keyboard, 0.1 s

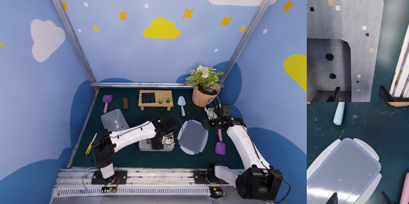R 364 717 410, -8 87 49, 98 -1 18, 48. L 39 752 276, 1 100 3, 2 3 -100, 45. Camera 880, 2 78 63, 100 -2 0

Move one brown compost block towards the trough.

R> x1 L> a13 r4 s1 q3 l1
